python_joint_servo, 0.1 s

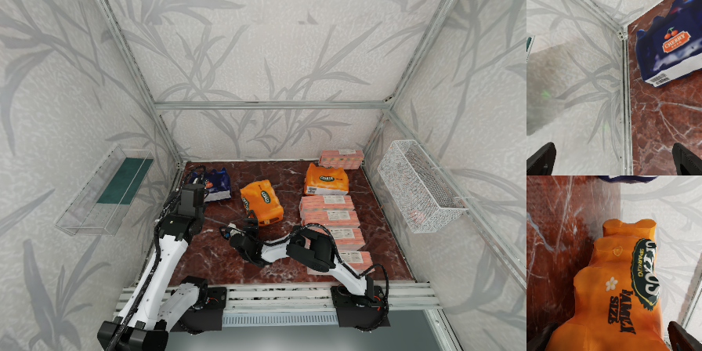R joints 70 136 76 28 70 -60, 315 111 60, 98 -4 -19, 19 -1 98, 88. L joints -11 55 56 -42 -38 25, 284 356 275, 70 49 -52, 1 -73 -69, 92. Camera -116 57 901, 64 0 -77, -1 -100 -1
right.servo_j([1.230, 2.376, 1.331, 0.492, 1.218, -1.044])
right.gripper.move(0.088)
left.servo_j([-0.187, 0.964, 0.981, -0.733, -0.655, 0.443])
left.gripper.move(0.092)

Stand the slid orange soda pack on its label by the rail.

right.servo_j([1.208, 2.261, 1.358, 0.362, 1.209, -0.838])
right.gripper.move(0.048)
left.gripper.move(0.093)
